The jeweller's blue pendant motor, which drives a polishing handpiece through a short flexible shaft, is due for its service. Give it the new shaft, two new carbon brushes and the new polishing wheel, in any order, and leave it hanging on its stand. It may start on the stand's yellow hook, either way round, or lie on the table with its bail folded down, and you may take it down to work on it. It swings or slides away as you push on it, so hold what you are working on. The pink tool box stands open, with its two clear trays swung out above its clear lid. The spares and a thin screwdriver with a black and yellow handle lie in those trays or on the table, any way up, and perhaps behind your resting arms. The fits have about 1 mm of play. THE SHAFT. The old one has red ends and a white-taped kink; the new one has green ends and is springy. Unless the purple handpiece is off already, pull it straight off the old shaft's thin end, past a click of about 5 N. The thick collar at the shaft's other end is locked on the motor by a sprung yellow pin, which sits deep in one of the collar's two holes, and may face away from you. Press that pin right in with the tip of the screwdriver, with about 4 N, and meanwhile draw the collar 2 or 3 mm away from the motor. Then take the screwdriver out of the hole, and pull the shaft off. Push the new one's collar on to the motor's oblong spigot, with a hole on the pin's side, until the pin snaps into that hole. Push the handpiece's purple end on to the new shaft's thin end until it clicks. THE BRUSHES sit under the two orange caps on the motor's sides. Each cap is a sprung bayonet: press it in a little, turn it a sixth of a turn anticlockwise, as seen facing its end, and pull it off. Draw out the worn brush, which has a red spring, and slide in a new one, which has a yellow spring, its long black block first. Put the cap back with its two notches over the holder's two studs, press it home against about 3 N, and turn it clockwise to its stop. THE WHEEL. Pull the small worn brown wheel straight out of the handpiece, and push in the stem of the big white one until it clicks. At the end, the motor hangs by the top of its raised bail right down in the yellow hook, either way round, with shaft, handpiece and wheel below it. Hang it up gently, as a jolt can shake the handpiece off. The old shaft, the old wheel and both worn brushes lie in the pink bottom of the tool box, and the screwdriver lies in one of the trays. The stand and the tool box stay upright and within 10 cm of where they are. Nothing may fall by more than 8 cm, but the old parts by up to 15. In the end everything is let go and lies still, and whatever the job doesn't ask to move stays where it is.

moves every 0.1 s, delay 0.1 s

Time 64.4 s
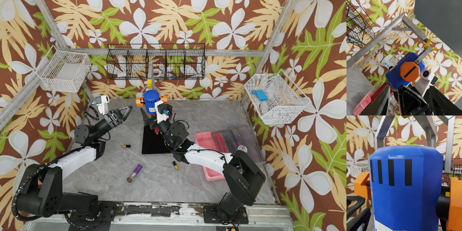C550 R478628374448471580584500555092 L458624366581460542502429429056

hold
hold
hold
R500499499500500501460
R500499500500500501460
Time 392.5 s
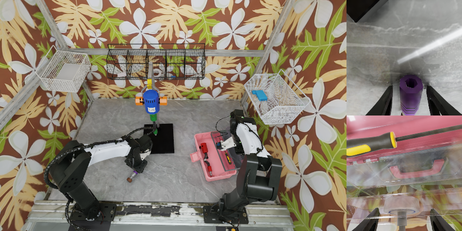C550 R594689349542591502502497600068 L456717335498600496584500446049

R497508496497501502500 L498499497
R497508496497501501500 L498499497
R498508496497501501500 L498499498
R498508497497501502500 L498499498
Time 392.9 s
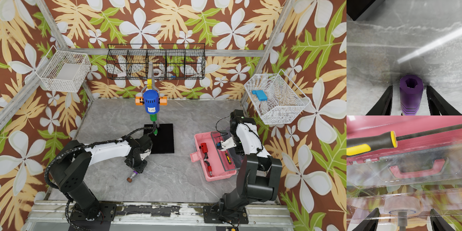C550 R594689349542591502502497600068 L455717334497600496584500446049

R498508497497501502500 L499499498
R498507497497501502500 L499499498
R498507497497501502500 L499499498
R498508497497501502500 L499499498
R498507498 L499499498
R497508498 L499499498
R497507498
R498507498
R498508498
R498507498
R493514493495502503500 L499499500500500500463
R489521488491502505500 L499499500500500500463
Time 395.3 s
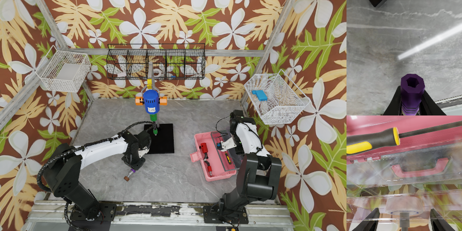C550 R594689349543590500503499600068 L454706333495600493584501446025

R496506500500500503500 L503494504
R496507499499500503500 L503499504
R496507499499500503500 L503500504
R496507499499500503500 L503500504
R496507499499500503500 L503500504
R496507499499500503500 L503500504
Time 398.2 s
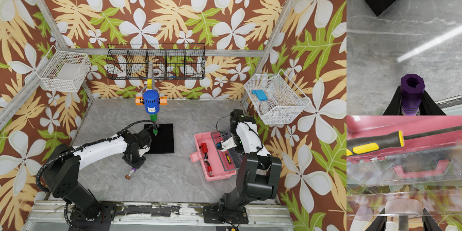C550 R594689348541591498502501600046 L455705334497600495584500446025

R500472498498500499490
R501480498
R501490498498500499490
R501496500499500499490
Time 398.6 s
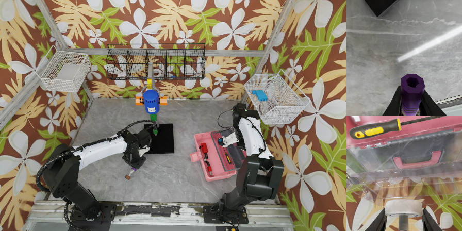C550 R593679349541591499502500600046 L455705334497600495584500446025

hold
hold
hold
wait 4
R501499501
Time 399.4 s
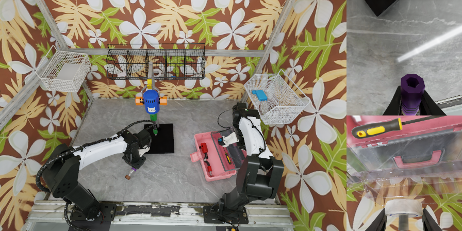C550 R593679349541591499502500600046 L455705334497600495584500446025

R501498501
hold
hold
hold
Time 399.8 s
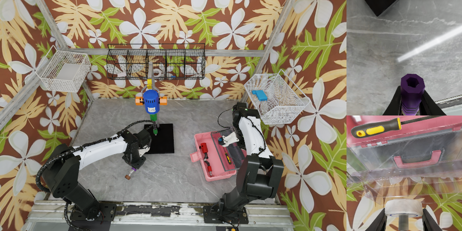C550 R593678349541591499502500600046 L455705334497600495584500446025

hold
R488502492496496504490
R474504483492492509490
R457508477487488515490
R446511473485485520490
R437516470481483524490
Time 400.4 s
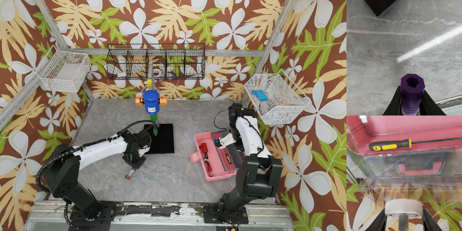C550 R586679347536593495494507600046 L455705334497600495584500446025

R431520468479483527490
R428522466477483528490
R428523465476484528490
R427521464476485528490
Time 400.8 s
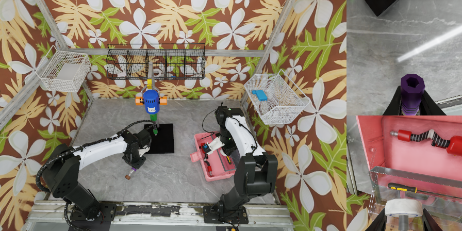C550 R567684342517597485473519594046 L455705334497600495584500446025

R426518462477486528490
R427517467480487527490
R429517472482488527490
R429517474484490527490
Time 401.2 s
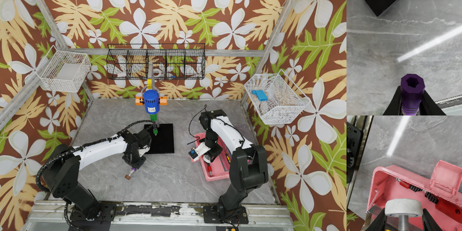C550 R545690336499595470452526584046 L455705334497600495584500446025

R428517475485491528490
R421516471484491530490
R416514468482490532490
R410511468483490534490
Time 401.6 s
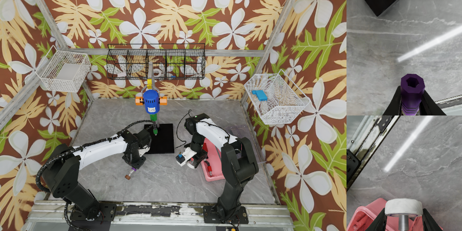C550 R524695330483589458435523573046 L455705334497600495584500446025

R406507470485490536490
R411504472487491535490
R416501473487492534490
R430500476488494529490
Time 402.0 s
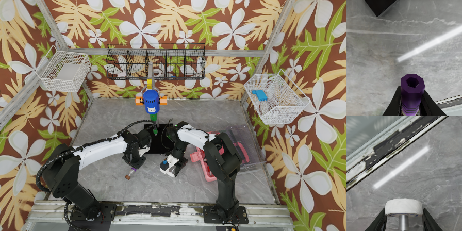C550 R498701321469577444420512559046 L455705334497600495584500446025

R442499479489495525490
R458497484491497520490
R469495488492498515490
R486497492495500508490
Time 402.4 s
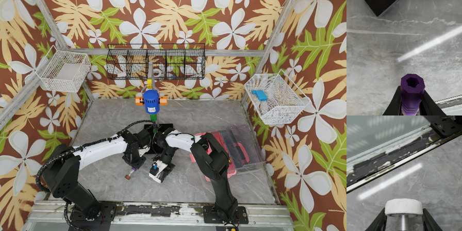C550 R483704316462567437415501552046 L455705334497600495584500446025

R498499495497501502490
R501498495497501501490
R502498495496501501490
R502498495496501501490
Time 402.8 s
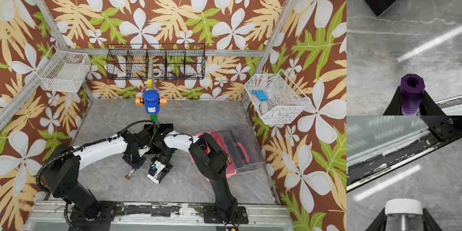C550 R481705316461567437414498551046 L455705334497600495584500446025

R502498494496501501490
R502498494496501501490
R502498494496501501490
R502498494496501501490
R502498494496501501490
R501497495496501501490
R499496497497501502490
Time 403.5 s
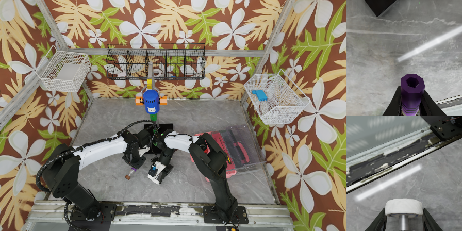C550 R482705315462566436414500551046 L455705334497600495584500446025

R498495498497501502490
R498495498497501502490
R498495498497501502490
R497506499498501503490
R496515499498501503490
R496520500499501503490
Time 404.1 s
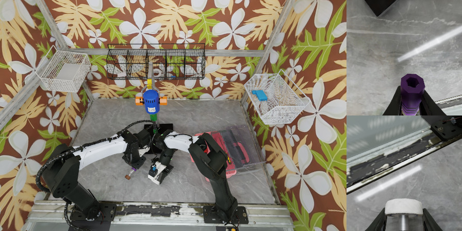C550 R482705315461566436414500551046 L455705334497600495584500446025

R496522501499501503490
R496520501499501503490
R496517501
R497513501
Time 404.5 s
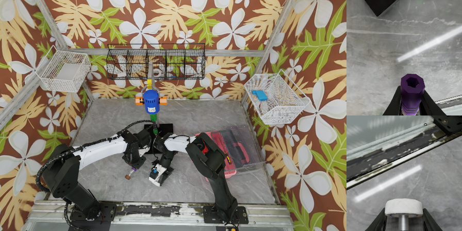C550 R482712314461566436414499552046 L455705334497600495584500446025

R498511501498501501490
R499511500
R500512500
R500508500
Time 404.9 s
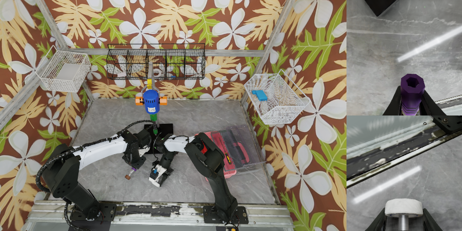C550 R481713314459564435415499552046 L455705334497600495584500446025

R500504501
R500504501
R500504501
R500504501
R500504501
R500504501
R500504501
R500504501
R500504501
R500504501
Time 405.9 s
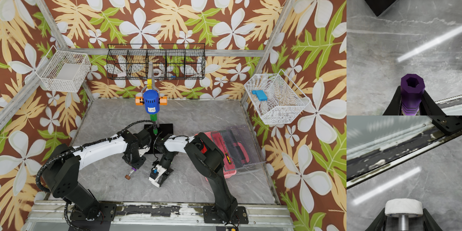C550 R481713314459563434415499553046 L455705334497600495584500446025

R501504501
R501504501
R501504502
R501504501
R501508502
R500512502
R500510502502500500521
R500508503503499499521
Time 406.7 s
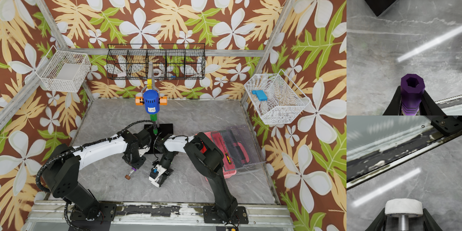C550 R481713314458562434415499553046 L455705334497600495584500446025

R502505501503499498516
R504496497500499499500
R507478500500499499500 L500500500500499500490
R510464502501498498500 L500500500500498500490
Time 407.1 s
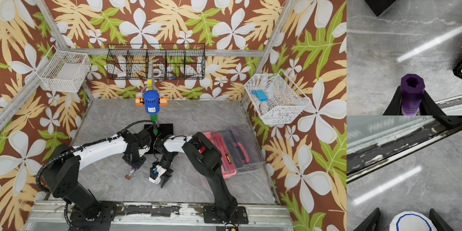C550 R481716315459563434415500553066 L455705334497600495584500446025

R510453505500499498500 L506494502502490494490
R508446507 L511488504505482489490
R507447506496509498500 L518472508509470480490
R507450502490516495500 L522457511512461474490
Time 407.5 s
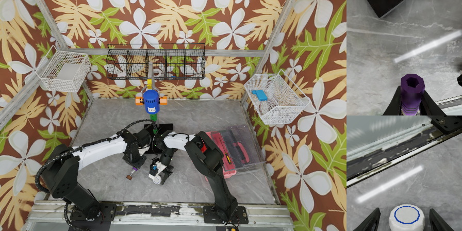C550 R482709317461564434415502552066 L457704335502600497589497454025

R511455497487521490500 L523445511512456467490
R513456494484523488500 L524441512510454463490
R513453497488524486500 L524440511505455459490
R512449501493525485500 L524437512503456456490
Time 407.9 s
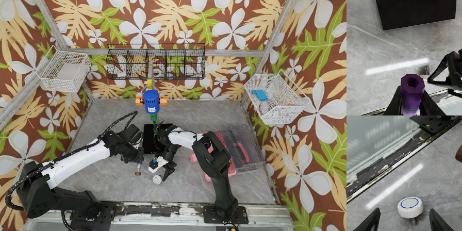C550 R485702319457564436424512563066 L463689336526596514596476485025

R510445502499525485500 L523434511499460453490
R510443502504525483500 L522430511498463450490
R508440503511527483493 L520430510497469450490
R507438504516530483493 L518432508497474452490
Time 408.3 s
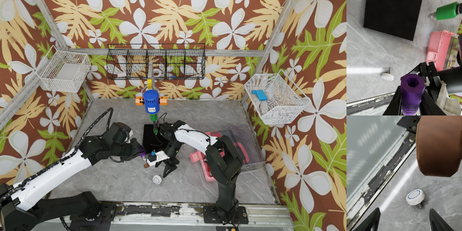C550 R487688321453571447446524580065 L469668338556576533573436525025

R503439504518530488492 L516440507497480458490
R500442507518531492500 L514445507498485463490
R498449510515532497495 L512455507501491471490
R495452512513532500500 L509465505503495478490
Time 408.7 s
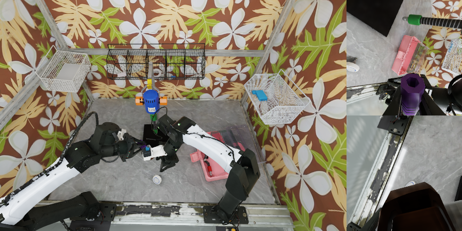C550 R487672321452583472470515594056 L472655338570557542540419543025

R496454511510533503495 L507474504504497485490
R495453511508533505500 L505480504505499489490
R497451510506536508500 L504480504507499491490
R497450510504538510500 L503478505508500492490
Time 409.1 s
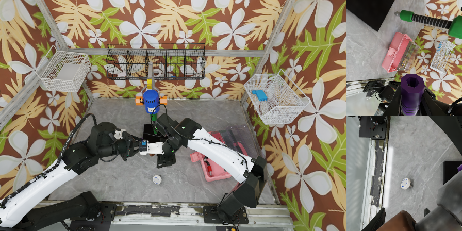C550 R486665322452587489495509599052 L473652338573552544531417547025

R497445510501544514500 L503480505507500493490
R497440511499549517500 L502483505507499494490
R497435510497552522500 L503484505507500495490
R497432510496553526500 L502486505506500496490
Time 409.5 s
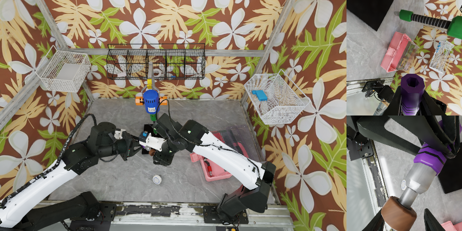C550 R486655323451586510537511592052 L473651338574551544530417547025

R498436509496547527500 L502486505507500496490
R498440508497540527500 L502487505507500496490
R498449507499529523500 L502487505506500496490
R498454505501520520500 L502487505507500496490
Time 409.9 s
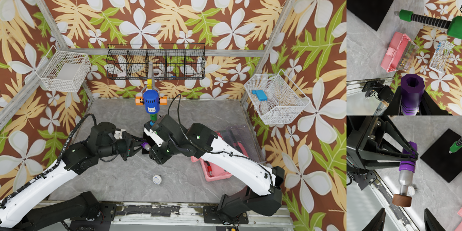C550 R485646323447581525566521572052 L473651338574551544530417547025

R499460505503513517500 L502487505507500496490
R500464504505508515500 L502487505506500496490
R504478498502503509500 L499495502504500499490
R507490491499499504500 L496503499501500502490
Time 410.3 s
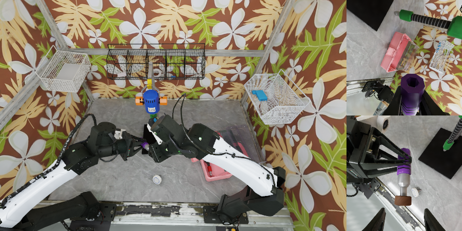C550 R485643324447579530575527560052 L473651338574551544530417547025

R507489491499499504500 L496502499
R506488493500499505500 L497498502
R503485495501499506500 L500494504504500499490
R501483497502500507500 L501491505506500498490
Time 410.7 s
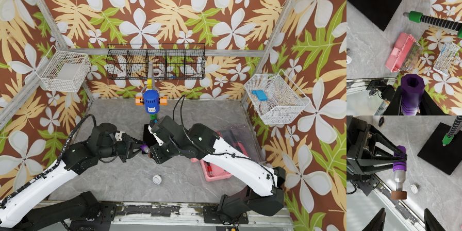C550 R487644323450582528576526560051 L471654337572556542533420551025

R501483498503500508500 L501490505506500497490
R500482498503500508500 L501488505507500497490
R500482498503500508500 L501488505507500497490
R500481498503500508500 L501488505507500497490
R500481499503500508500 L501488505507500497490
R500481499503500508500 L502488505507500497490
R499481499503500509500 L502488505506500497490
R499481499503500509500 L502489505506500497490
R499481499503500509500 L501489505506500497490
R495487501503502508500 L503482506510501495490
R491492503503503508500 L504477507513501493490
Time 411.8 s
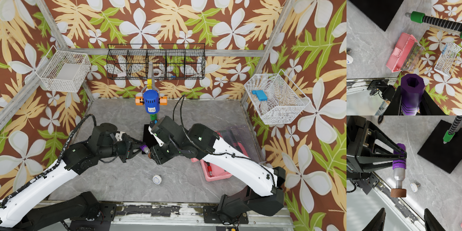C550 R487645322450582527576526559051 L471655337571557541533421551025

R489495504503504508500 L504474508515502492490
R489493502503503509500 L503477507513501493490
R490489502504503510500 L502484505510501495490
R492485502505503510500 L501492505505500498490
